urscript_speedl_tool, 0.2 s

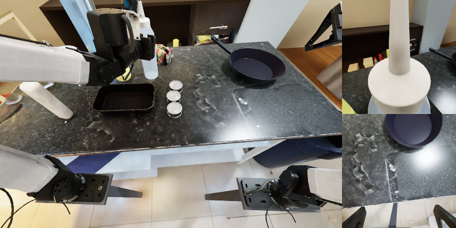R 367 154 290, 0 88 47, 100 1 -2, 95. L -90 219 468, 27 17 95, 96 2 -28, 57. Camera 459, -1 83 56, 100 1 0

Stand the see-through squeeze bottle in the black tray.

speedl(in_tool([0.000, 0.000, 0.000, 0.00, 0.00, 0.00]), a=5) # right
rq_move(0) # right
speedl(in_tool([-0.006, -0.035, -0.074, 0.26, 0.03, -0.03]), a=5) # left
rq_move(212) # left
